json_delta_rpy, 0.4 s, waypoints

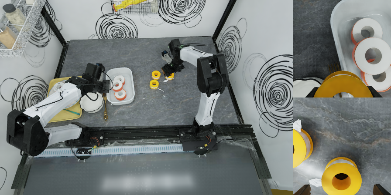R 395 -193 52, 21 12 -97, 49 -87 0, 81. L 266 205 116, 53 -7 -85, -11 -99 1, 57. Camera -191 -21 841, 46 -2 -89, -4 -100 0

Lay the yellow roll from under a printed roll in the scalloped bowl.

{"right": {"position": {"x": -0.3, "y": 0.0, "z": 0.1}, "rotation": {"roll": 0.1, "pitch": 0.0, "yaw": 0.0}, "grip": 0.89}, "left": {"position": {"x": -51.1, "y": 77.0, "z": -34.0}, "rotation": {"roll": 0.6, "pitch": -0.5, "yaw": 12.8}, "grip": 0.19}}
